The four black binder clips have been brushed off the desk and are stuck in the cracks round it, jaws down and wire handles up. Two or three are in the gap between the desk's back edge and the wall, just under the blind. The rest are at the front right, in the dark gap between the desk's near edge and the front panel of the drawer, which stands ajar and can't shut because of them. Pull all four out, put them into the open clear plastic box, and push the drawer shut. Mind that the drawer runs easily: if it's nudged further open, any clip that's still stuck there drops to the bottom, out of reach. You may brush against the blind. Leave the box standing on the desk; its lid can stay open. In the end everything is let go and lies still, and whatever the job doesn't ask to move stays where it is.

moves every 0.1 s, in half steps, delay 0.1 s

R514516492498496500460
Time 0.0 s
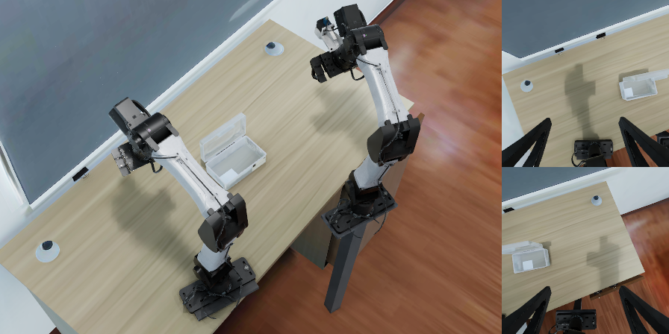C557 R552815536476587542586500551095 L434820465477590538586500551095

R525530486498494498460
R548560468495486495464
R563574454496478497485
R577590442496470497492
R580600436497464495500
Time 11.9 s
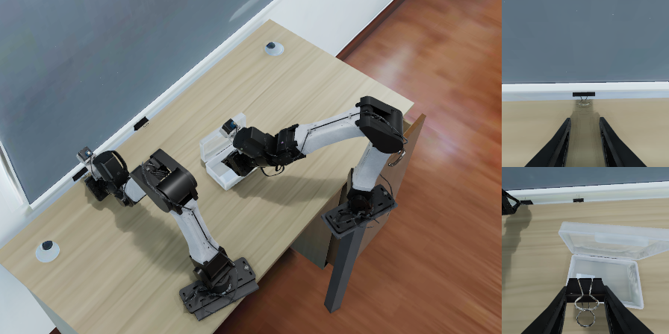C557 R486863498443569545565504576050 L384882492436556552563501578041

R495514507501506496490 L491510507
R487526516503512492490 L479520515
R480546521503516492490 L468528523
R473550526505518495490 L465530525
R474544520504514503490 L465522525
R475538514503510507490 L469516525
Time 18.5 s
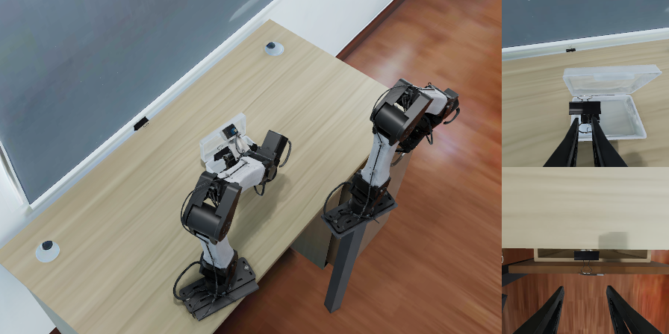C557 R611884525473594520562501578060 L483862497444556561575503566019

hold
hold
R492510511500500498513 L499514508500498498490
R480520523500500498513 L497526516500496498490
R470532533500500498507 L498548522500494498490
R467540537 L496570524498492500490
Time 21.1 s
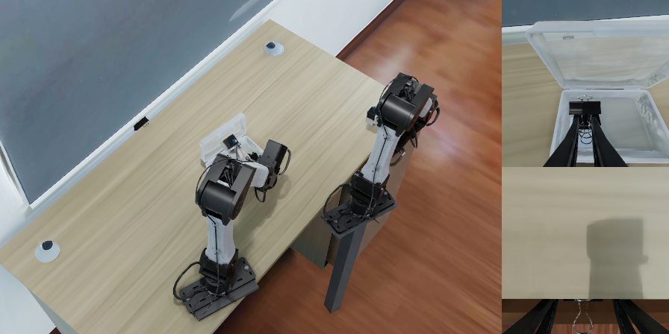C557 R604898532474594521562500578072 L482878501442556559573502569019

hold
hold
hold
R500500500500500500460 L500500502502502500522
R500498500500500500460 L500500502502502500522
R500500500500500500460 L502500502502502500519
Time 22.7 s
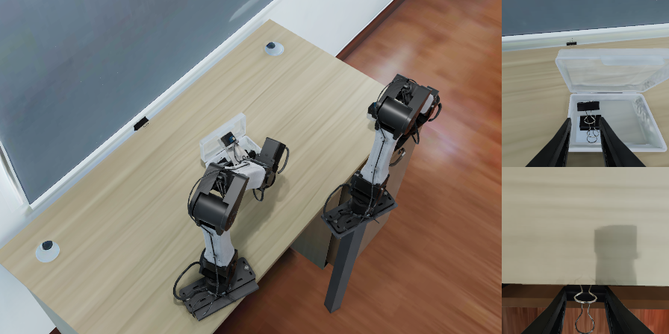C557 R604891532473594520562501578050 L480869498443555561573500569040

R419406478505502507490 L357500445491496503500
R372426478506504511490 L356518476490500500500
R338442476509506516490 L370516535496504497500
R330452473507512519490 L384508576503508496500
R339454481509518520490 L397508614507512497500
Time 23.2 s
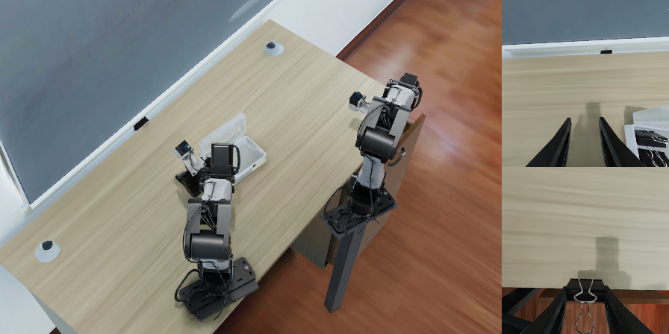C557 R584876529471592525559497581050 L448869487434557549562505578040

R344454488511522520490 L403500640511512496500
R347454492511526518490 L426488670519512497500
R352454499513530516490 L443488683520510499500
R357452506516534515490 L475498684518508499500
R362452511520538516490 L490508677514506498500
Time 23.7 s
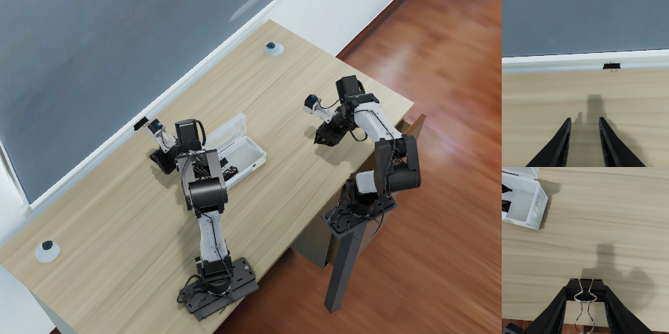C557 R548869520461588526556501583050 L429876512434558547562506579040

R362448513523542518490 L491518651511504498500
R357440516527542523490 L486526628509502497500
R354432512532544528490 L482528584507500497500
R346420508537544535490 L480528556
R359430506538542537490 L489514529
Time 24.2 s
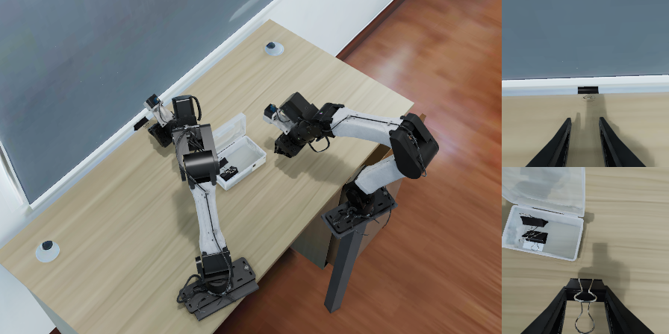C557 R519867510460586531560499580050 L425882537434556550563504578040

R373446507536540539490 L492500521505502497500
R413466522531536534490 L495492517507502497500
R442476533525530531490 L497490518507502497500
R465464541522526528490 L499492518507502497500
R477462539518520523490 L499492516507502497500
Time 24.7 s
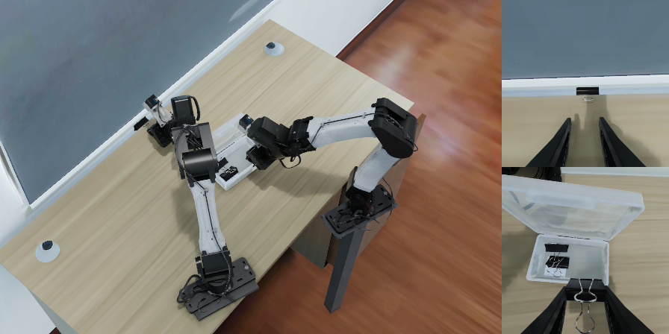C557 R502868505457579545568496573050 L424883538434557549562504578040

R483464530515514519490 L500496514505502497500
R485468526514510515490 L501502508
R488470524514510513490 L501504504
R488472522514510513490 L502504502
R490474521512508510490
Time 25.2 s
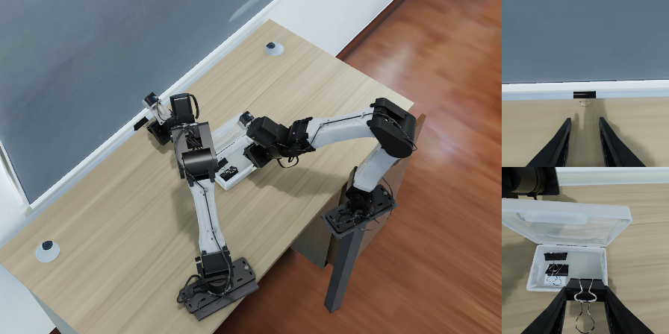C557 R500867508455575549572497570050 L424883540435556551563503577040

R494480513509506508490
R497488508505502505490
R498492502
R500496500
hold
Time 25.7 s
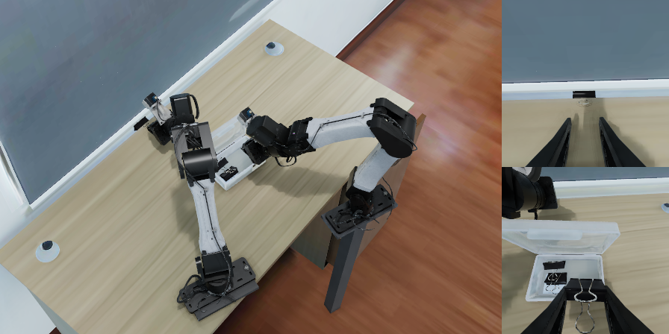C557 R499864510454571554574497567050 L424883540435556551563502577040

hold
hold
hold
hold
hold
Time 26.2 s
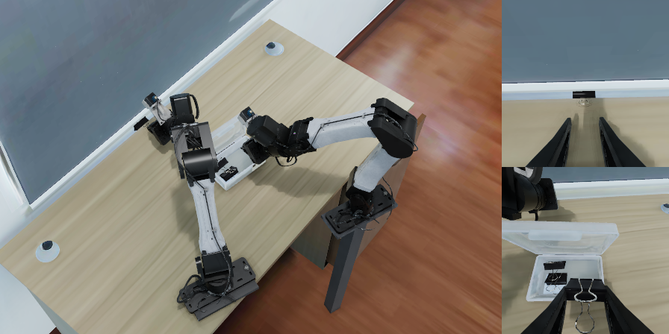C557 R499864510454570554574497567050 L424883540435556551563502577040

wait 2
R491514505498502498490 L488508508
R482524509 L479518517
R473546514498506500490 L468530523
R468562519498508500490 L463536526
R475566516500508502490 L467534525
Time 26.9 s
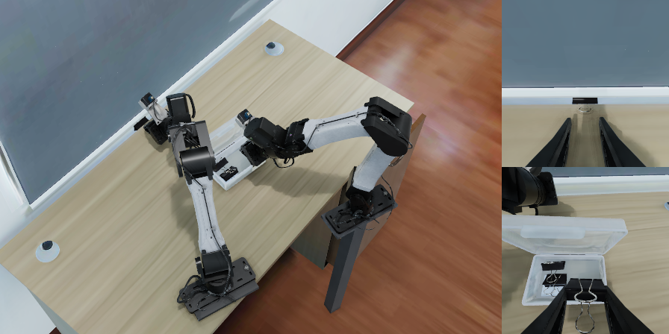C557 R497868510455571554574496567050 L420886543435556550562501579040

R484564513501506504490 L473526526
R490552510501506506490 L487512518
R490540512503506509490 L498504514
R488520512503506509490 L503504505
R490510512501506506490 L504504503
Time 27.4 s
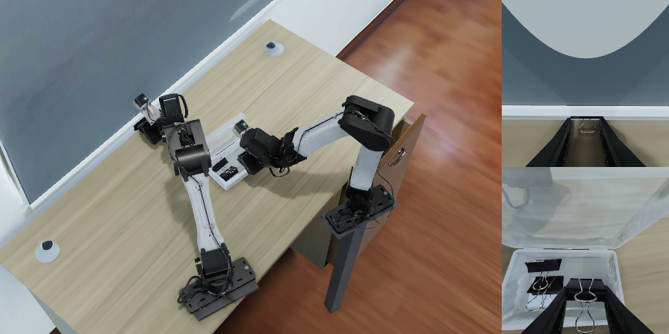C557 R496880511456572554574495567050 L415890546434556551561501579040

R494502511501506504490 L504504503
R496504510 L504504503
R499506508 L504504501
R501508508 L504504501
R501506508 L502504500
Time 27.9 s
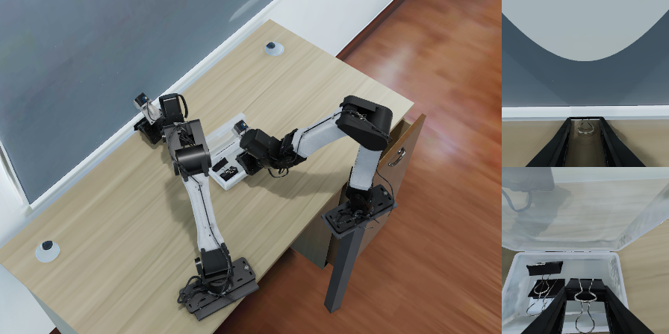C557 R495880511455571554575497566050 L415890547435556551563501578040

R499504506 L502504498
R499500504
R499498504 L502504498
R497496504 L502504498
R498496502
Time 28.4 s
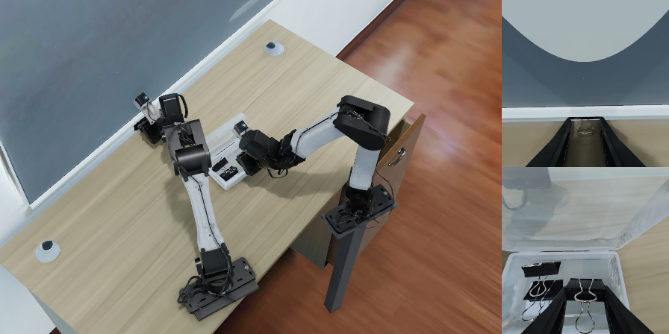C557 R495881512456571555576497565050 L415890547435556551563502578040

R498496502
L502504498
R498496502
R498496502 L502504498
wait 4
R500500498500498500514 L500504498500500500460
R500500498500498500511 L500502498500500500460
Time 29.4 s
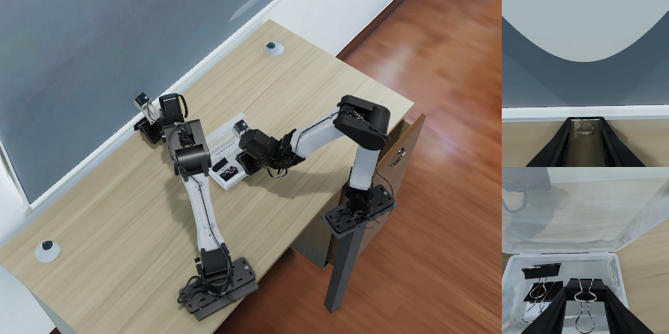C557 R495880512456571555576497565050 L415890547435556551563502578029

R500500498500500500509 L500502498500500500482
L502504498500500498482
L502502498500500498482
hold
R503482496 L512490492
R505464493 L521476483
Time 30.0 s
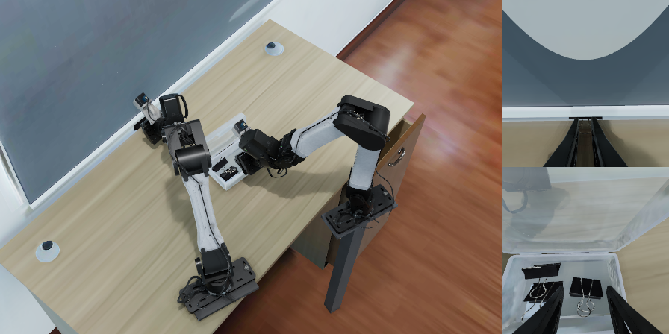C557 R495880512456571555576497565060 L415890547435556551563501578019

R526432492493506493500 L536452470
R546408492488514488500 L548432457
R595436500472530473500 L570408447494502497490
R647486505457542456500 L585392441492504497490
R692538506445548452500 L595378433492504497490
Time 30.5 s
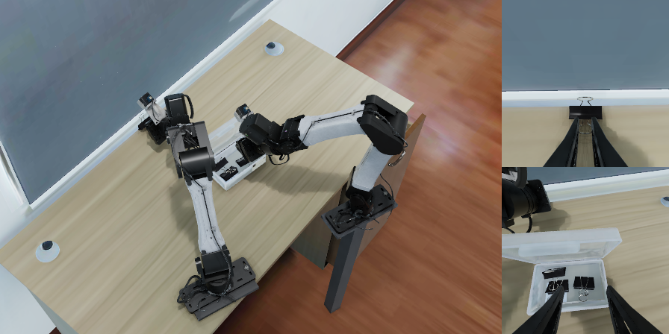C557 R498864513460573555581500559060 L422883541436556552564501577019

R710560495438546459500 L591356432498500498490
R704554482439540479500 L585342429502498500490
R695550474439536492500 L584344425502496500490
R682550470441530502500 L587358417498496500490
R666550465442524508500 L588370412494496499490
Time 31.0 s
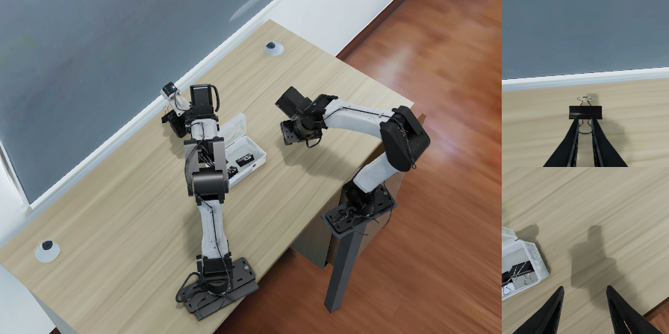C557 R537868521489591539597501525060 L444859531442559556569500572019

R655548457446522517500 L593378408492496499490
R646544454451520526500 L597374409494496499490
R635540446461520538500 L607390407496496499490
R625536442470520546500 L612408403496496497490
R613536434482524558500 L613454408494496497490
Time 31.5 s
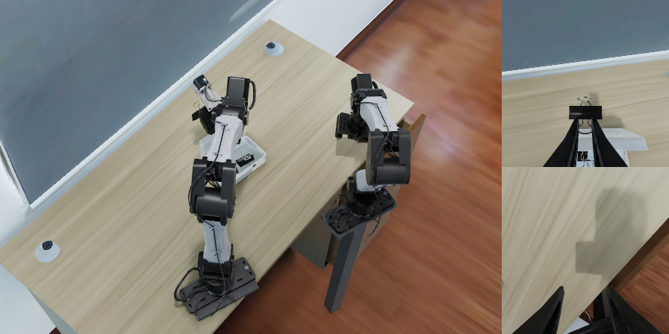C557 R576874521489597521598514486060 L469842518449565556574501567019

R603532432493528566500 L612488416494496497490
R594526437508532570500 L585536443496494499490
R588518448522536571500 L561572474500490500490
R568526467529528558500 L529596497501488504490
R550538478529520545500 L515598509506488503490
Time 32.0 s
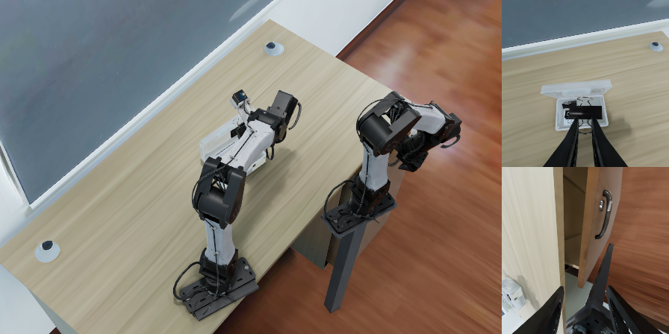C557 R607883507464590525574544449060 L494850507454571554578504562019

R513538494525506531500 L506556515514490502490
R499532504521500520500 L503522519518492499490
R488512510518498511500 L499492518520494501490
R484500513514498511500 L496478513518494503490
R478492512512500512500 L492474509513496504490
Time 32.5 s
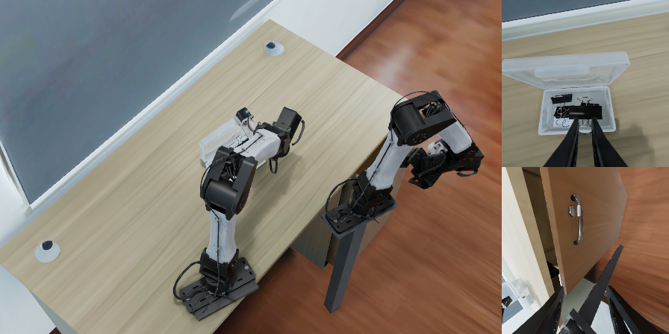C557 R614892504456583534565556449060 L495866508453572551576504564019

R474490510509502516500 L491472505511496506490
R472490509508502515500 L489474502509496506490
R472490509508502515500 L490474500507496507490
R473492505506502515500 L492476501507496505490
R475492502504502515500 L494478499506498503490
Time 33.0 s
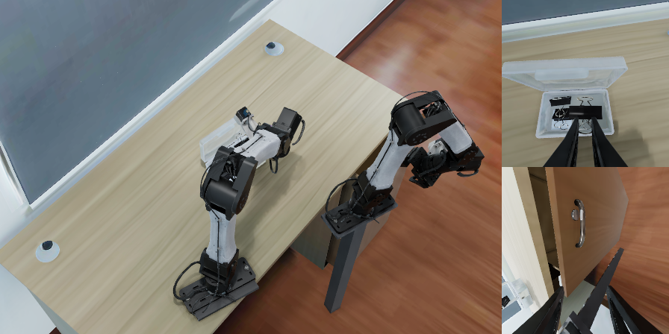C557 R614891505456582537565558451060 L495865509452570553576503565019

R480494501502500511500 L496482499
R486496498501500506500 L498484500
R492500497 L500488500
R494502497 L500492500
L502496500
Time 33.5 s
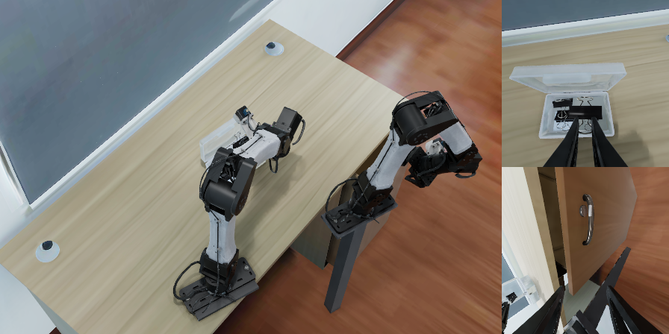C557 R611890505451579538562562452060 L494863509450568554575503566019

hold
hold
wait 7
R504520501 L499514508500498500490
R502542500 L495526515
R502578502 L492548523500494500490
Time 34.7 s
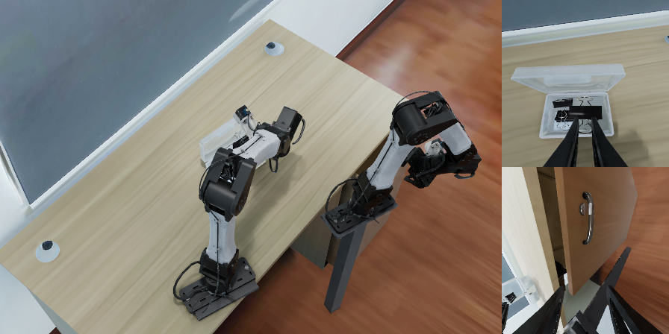C557 R611891505451578538562562452060 L494863509451568554575502566019

R502608502 L494572525
R491598519 L490590521496494501490
R482578533501500492500 L488594510496496501490
R476542549502500488500 L489584504
R470522558504502490500 L489574502
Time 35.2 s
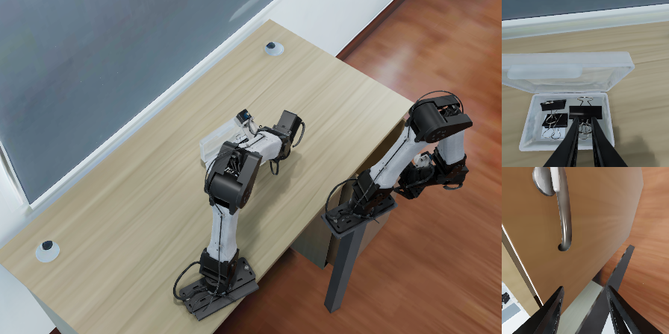C557 R605907506448578536561563451060 L495872512450568554574501567019

R466510559505506495500 L489554502
R451498561506506501500 L490542500
R450494558507508505500 L488534498
R452490555507508507500 L487534496493498503490
R461490548507508507500 L487536494493498503490
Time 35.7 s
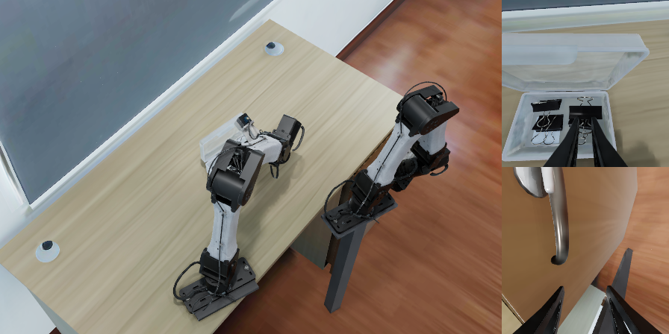C557 R598910514453581534565558451059 L495875514451567556574499567019

R468490543507508505500 L487536492493498503490
R480490535507506505500 L487532492493498503490
R489490527508506503500 L493518495
R494490521510504504500 L498506500
R496490522510502502500
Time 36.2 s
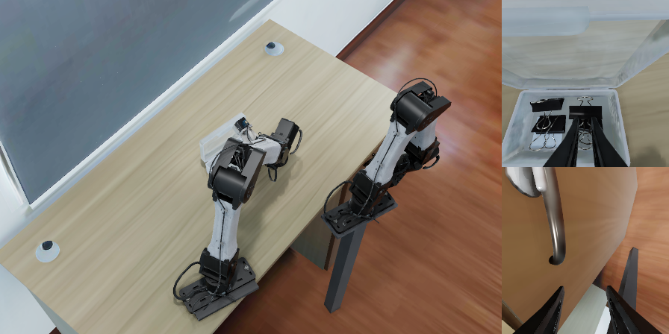C557 R594910517452581534563558448059 L493880512449568553574502568019

R496490522510502502500
R496490522510500502500
R496490522512500502500
R496490522512500502500
R496490522510500502500
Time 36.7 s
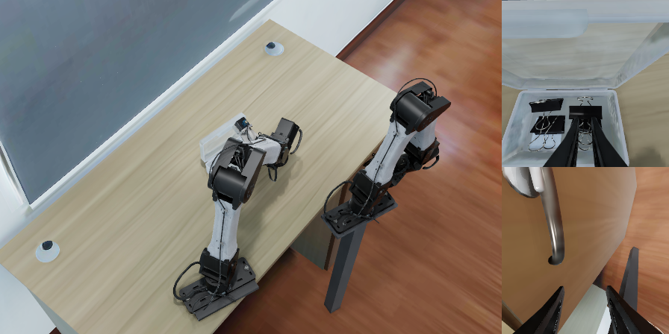C557 R593911517453581534562558447059 L494880513449568553574501568019

R496490522510500502500
R496490522510498502500
R496490522512498502500
R496490522512498502500
R510486512510498502500 L500500498498500500522
R522484502510498502500 L500500500498500500522
R544472481510498502500 L500500500498500500519
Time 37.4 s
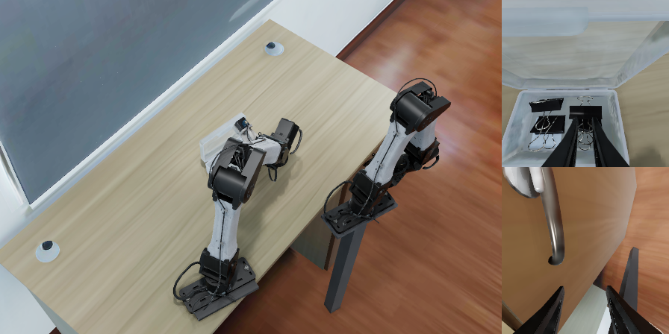C557 R594910517452581535562559448059 L494880513449568553574502568030

R563464462508498501500
R566436448 L503482496
R554410444500492500500 L505462495
R533398447498488502500 L514424490
R519398450493486503500 L522386488
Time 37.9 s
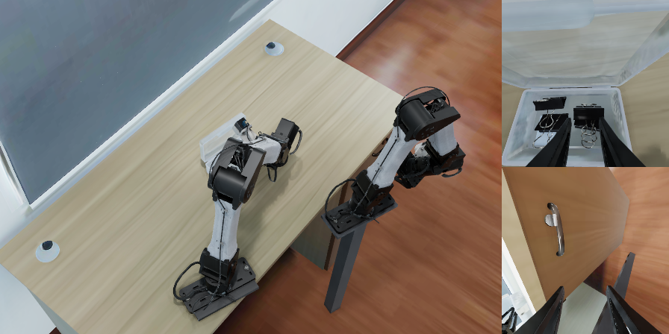C557 R608900512456579543561562450059 L493880511448569551573505568040

R501424456490488509500 L530364477509500497500
R493442460490490510500 L534360465507500497500
R489466468490492509500 L525392460
R490480476491492505500 L513420462
R495490483492494501500 L499452469499496506500
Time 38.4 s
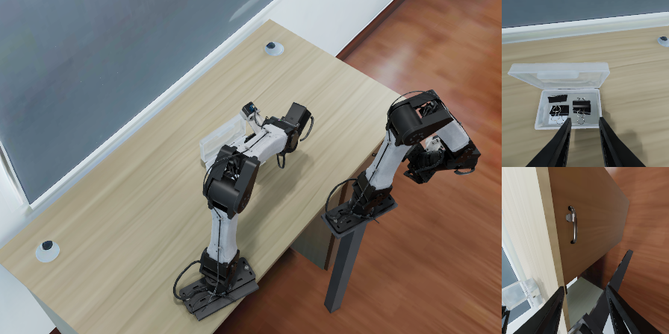C557 R610888508452578542561563452059 L500859509452569553574500567040

R500492486494494499500 L495466479501496504500
R504494489494496497500 L494470489506496503500
R504494489494496497500 L499468496508498501500
R506496491494496497500 L500468500510498502500
R505496493 L502466502510500500500
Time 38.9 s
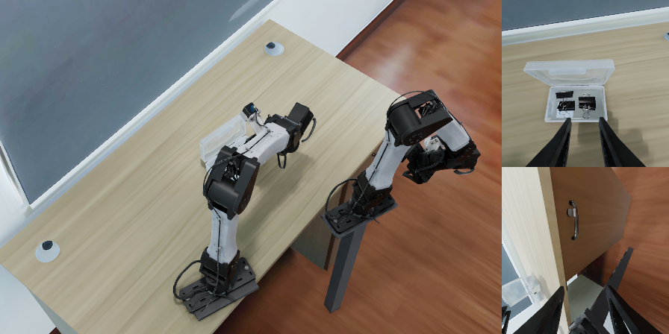C557 R610887507451578539561563452059 L499858506449570550573505568040

R503500494 L502470502510500500500
L502476502508500499500
L500488500
hold
L500504500
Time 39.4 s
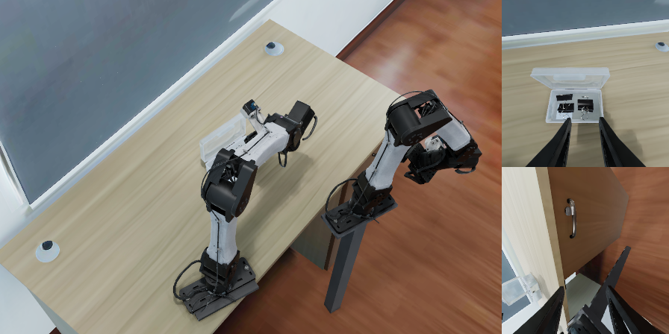C557 R610887506451579537562561451059 L500854506449568553573501568040

L500504500
L500504500
L500504500
L500504500
L500504498
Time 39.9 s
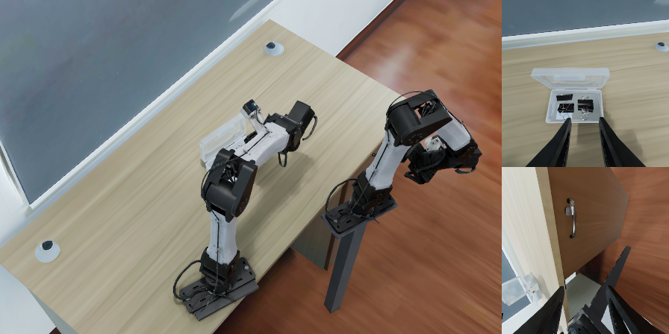C557 R610887506451579537562561451059 L500854506449568553573501568040

L500504498
L500504498
L500504500
L500504500
L500504498
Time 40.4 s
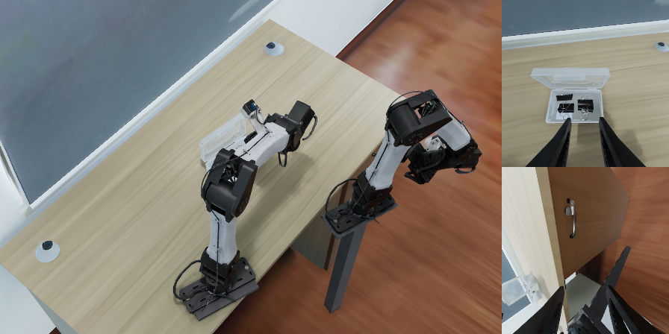C557 R610887506451579537562561451059 L500854506449568553573501568040

L500504498
L500504498
L500504498
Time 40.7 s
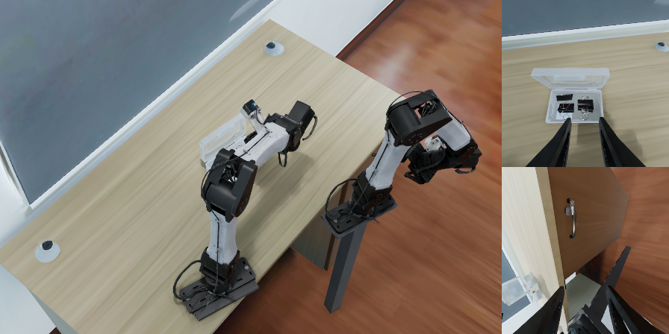C557 R610887506451579537562561451059 L500854506449568553573501568040

L500504500
hold
L500504498
done
